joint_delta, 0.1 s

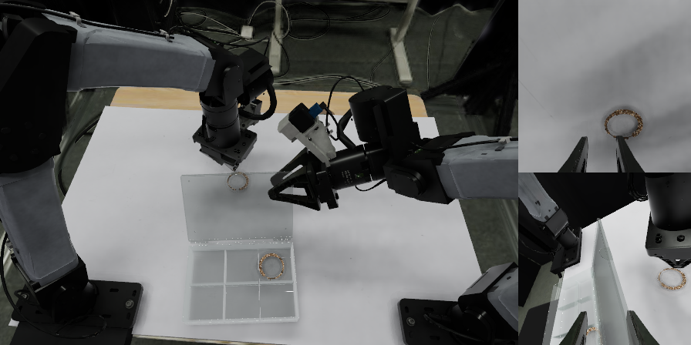R joints 38 82 31 12 -52 -3, 173 -7 132, -11 92 -39, 89 -9 -45, 37. L joints -39 112 76 -55 -1 -14, 275 91 43, 1 1 -100, -43 -90 -1, 28. Camera -85 -3 579, 53 5 -84, 6 -100 -2

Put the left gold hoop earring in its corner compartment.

R500500500500500500499 L495501491502508492501
